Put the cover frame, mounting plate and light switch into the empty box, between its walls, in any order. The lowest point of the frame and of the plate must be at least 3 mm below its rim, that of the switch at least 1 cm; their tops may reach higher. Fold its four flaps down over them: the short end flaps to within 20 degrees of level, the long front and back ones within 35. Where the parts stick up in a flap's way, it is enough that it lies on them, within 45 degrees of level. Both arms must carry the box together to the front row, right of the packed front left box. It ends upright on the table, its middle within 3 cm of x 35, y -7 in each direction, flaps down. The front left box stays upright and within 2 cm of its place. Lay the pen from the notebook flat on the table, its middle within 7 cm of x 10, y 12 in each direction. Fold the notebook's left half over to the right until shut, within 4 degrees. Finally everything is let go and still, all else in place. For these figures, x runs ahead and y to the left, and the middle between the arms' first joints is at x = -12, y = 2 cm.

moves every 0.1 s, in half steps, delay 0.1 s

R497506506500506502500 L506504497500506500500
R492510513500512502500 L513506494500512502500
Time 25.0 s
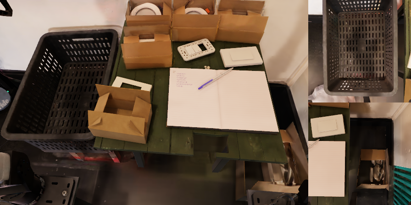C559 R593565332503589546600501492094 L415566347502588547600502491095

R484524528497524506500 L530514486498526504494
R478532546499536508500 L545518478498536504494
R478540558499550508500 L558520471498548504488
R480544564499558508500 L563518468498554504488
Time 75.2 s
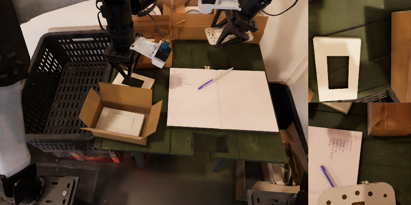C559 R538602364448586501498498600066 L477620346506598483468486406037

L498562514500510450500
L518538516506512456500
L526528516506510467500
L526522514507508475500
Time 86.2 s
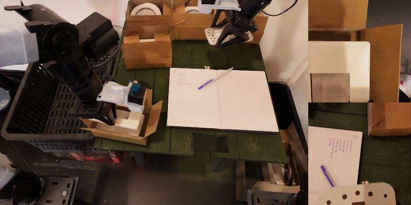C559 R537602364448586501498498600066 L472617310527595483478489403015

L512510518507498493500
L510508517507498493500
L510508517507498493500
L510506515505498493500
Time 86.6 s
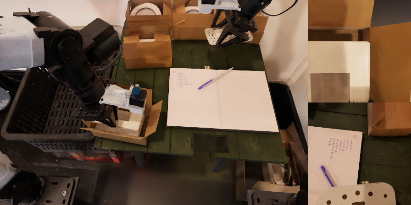C559 R537602364448586501498498600066 L471620310526595483479489403015

L512506516505498493500
L512500514505498493500
L512494514507498493500
L510490513507498491500
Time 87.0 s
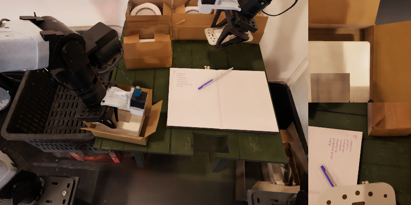C559 R537602364448586501498498600066 L472622311526595483479488403015

L511490511507498493500
L511490511507498493500
L511488511507498493500
L511488511507500493500
L511488511507500493500
L511488511507500493500
L511488511507498493500
L511488511507498493500
L509488509505498493500
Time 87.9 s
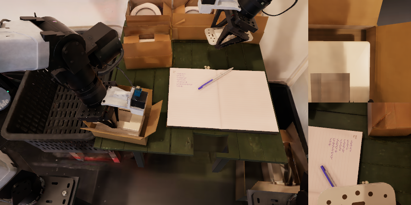C559 R537602364448586501498498600065 L472622311526595483479489403015

L509488509505500493500
L507488509505500495500
L507488509505498495500
L507488509505498495500
L507488509505498495500
L507488509505500495500
L507488509505500495500
L507488509505500495500
L507488507505500495500
L507488507505500495500
L507488507505500495500
L507488507505500495500
L507488507505500495500
L507490507505500495500
L507492507
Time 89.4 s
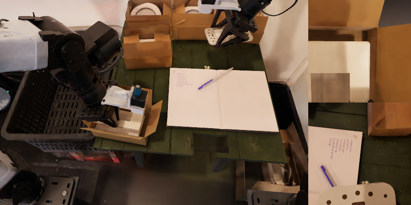C559 R537602364448586501498498600065 L472621312528595484479490403015

L505496505
L503496504
L503496504
L502496502
L502496502
L502496502
L502496502
L502498502
L502498502
hold
L502498502
L502498502
L503500504
L505504507
L507516509
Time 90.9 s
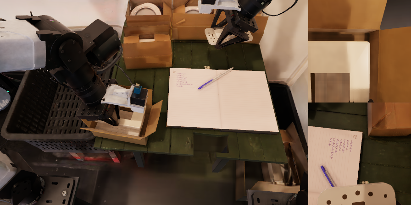C559 R537602364448586501498498600065 L473621312529595486479492403015

L507528509
L503538506
L500546500
L495540493496500503500
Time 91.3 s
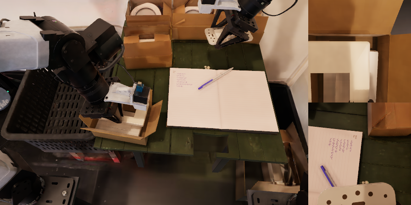C559 R537602364448586501498498600065 L475623314531594487479494402015

L493534493495500505500
L491532491495500507514
L489530489495500507509
L489530489495500507505
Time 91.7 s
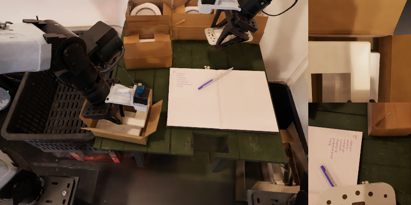C559 R537602364448586501498498600065 L475624315532594488479494402026

L489524491495500507500
L489522491495500507500
L489522489495500507500
L489522489495500507500
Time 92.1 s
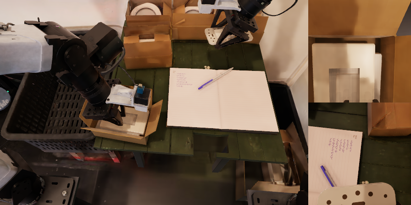C559 R537602364448586501498498600065 L475624315532594488479495402024

L489522489495500507500
L489522489493500507500
L487510488493500507500
L489494489495500507500
L491462491495500505500
L493432495497500506500
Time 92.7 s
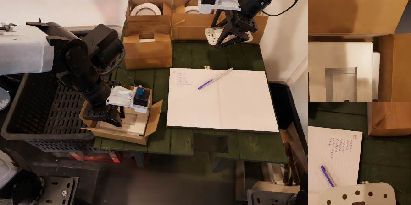C559 R537602364448586501498498600065 L474624314530594486479492402024

L496432498
L488428496498498504500
L478430495495496507500
L478438495495496507500
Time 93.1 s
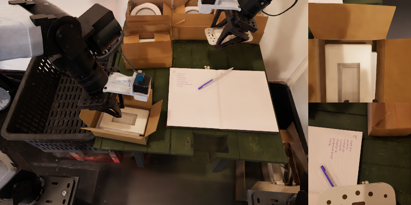C559 R537602364448586501498498600065 L475612316532594487480494402024

R487500492 L468442516497490506511
R476500485502502500500 L456450529497486506511
R472500482 L457460533497486506506
R457492474504506501500 L458470541499484506516
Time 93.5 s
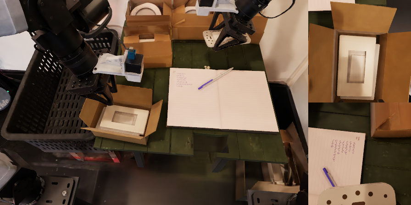C559 R535605361449586497497502600065 L471602322533594492488496401034

R447478473510510501500 L456480547497484506516
R436472465514514500500 L448486560497478508509
R452472480514512500500 L462492543497486506500
R452476484514514500500 L464490544499486506517
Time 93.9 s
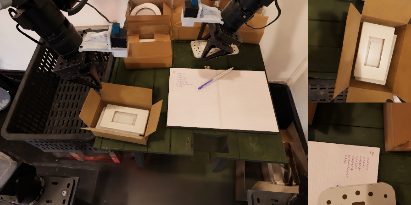C559 R524604354449586498499502600065 L465598331534594497500496400050

R449482485512516500500 L459490549499484506517
R439488474512518500500 L451484568501478504509
R446482481512514500500 L459490553499484506500
R444478483514516502500 L461492549499484506517
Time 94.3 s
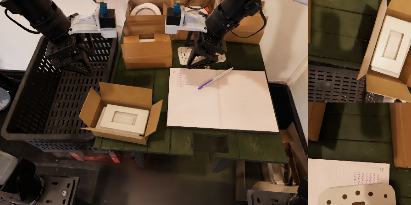C559 R515605348450586500502501600065 L459595341535594502511498401066

R445478487516518502500 L459492551499482506517
R438482478514520502500 L451488566499478506509
R447480485514516502500 L459492553499482506500
R443478487516518502500 L466496544497486506512
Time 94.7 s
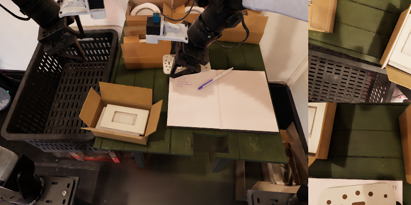C559 R505605341451587503506499600065 L453592351535594508521500402083

R443478487516520502500 L469500534497486506512
R436480480516520502500 L465496540497484506506
R445476485516518504500 L470500532497486506500
R445476489515518506500 L479502519495490505500
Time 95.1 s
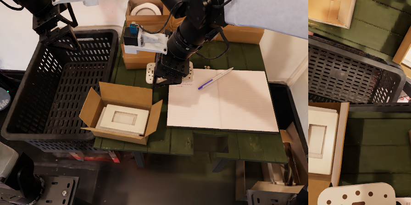C559 R495606335453588507510497600065 L449591357534593511527502404094

R443476489515520506500 L487506508495492505500
R432476483517522506500 L489508507495494505500
R441478488515518506500 L489508505495494505500
R439482490515518508500 L489508505495494505500
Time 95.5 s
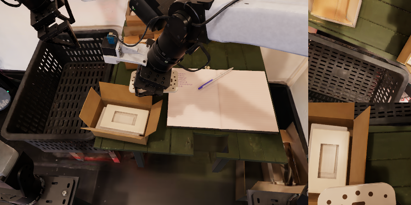C559 R485605328454588511514495599065 L448590358534593512528502404094

R438486494515520506500 L490508503495496505500
R432490495515522506500 L490508503495496505500
R436490498513518506500 L490508503495496505500
R443490505513518508500 L492510503495496505500
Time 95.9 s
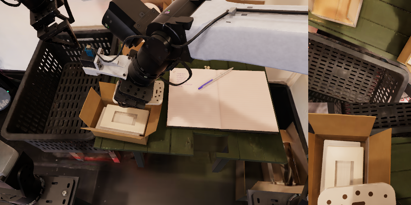C559 R477606321455588515518493598065 L448590358534593512529501404094

R452486514513518510500 L492510503495496505500
R456484514515516510500 L492510503495496505500
R456484514513514510500 L492510503495496505500
R460484513513512510500 L492510503495496505500
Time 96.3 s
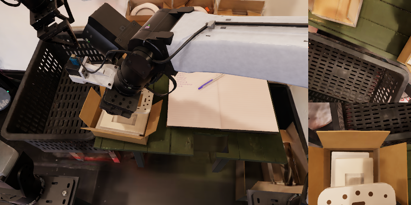C559 R472607319456588518522492597065 L448590358534593511529501404094

R463482517513510510500 L492508503495496505500
R467482518513510508500 L494504501
R471482520513508508500
R471482518513508508500
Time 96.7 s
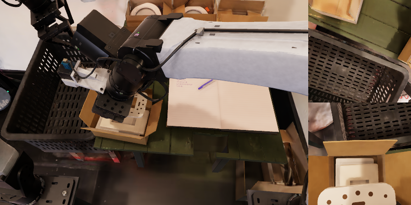C559 R469608318456588519524491597065 L447591358532594510530500405094

R472484514511508507500
R474484517511508509500
R477484519511508509500
R483484522511506507500
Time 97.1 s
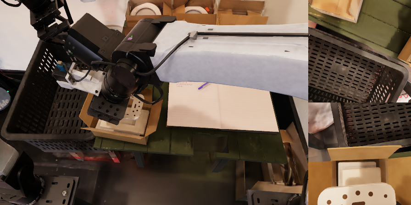C559 R467608317456588520525490596065 L447591358531594510531500405094

R483484524511506507500
R483484522511506507500
R483484522511506507500
R483482522511506507500
R483482522511506507500
R483482522511504509500
R483482520511504509500
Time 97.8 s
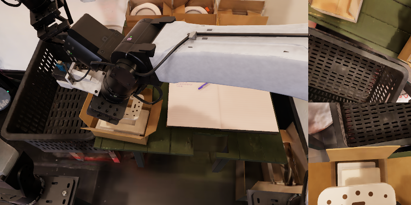C559 R467608318457588521526490596065 L447591358531594510531500405094

R483484520509504507500
R483484520509504507500
R483484520509504507500
R485484520509504507500
R486484518509504507500
R486484518509504507500
R488486517509504507500
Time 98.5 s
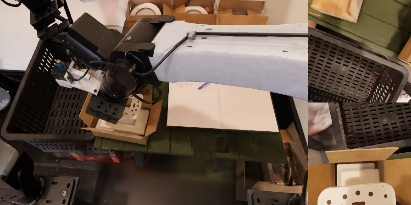C559 R467608318456587521526490596065 L447591358531594510531500405094

R488486517509504507500
R488486517509504507500
R488488517507504507500
R488488515507504507500
R490488513507504505500
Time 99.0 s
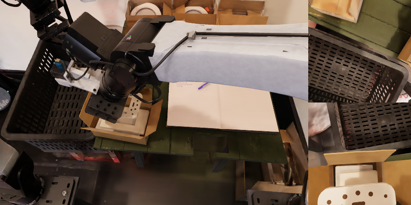C559 R466607319455587523526489596065 L447591358531594510531500405094

R493490511505502505500
R493492509505502505500
R493492509505502505500
R493492509505502505500
